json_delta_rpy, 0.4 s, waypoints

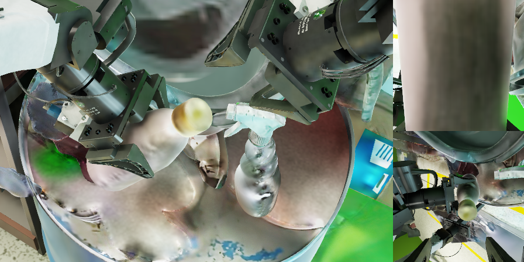R 271 -48 350, 15 59 -79, -8 -79 -61, 66. L 288 34 172, -1 -64 -77, 99 -12 9, 75. Camera -116 -36 784, 58 3 -81, 18 -98 10

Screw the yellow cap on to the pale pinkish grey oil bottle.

{"right": {"position": {"x": 3.3, "y": -6.0, "z": 5.2}, "rotation": {"roll": -0.1, "pitch": 0.5, "yaw": -0.5}, "grip": 0.73}, "left": {"position": {"x": -22.4, "y": -2.8, "z": -22.0}, "rotation": {"roll": -17.9, "pitch": 6.8, "yaw": -0.5}, "grip": 0.38}}
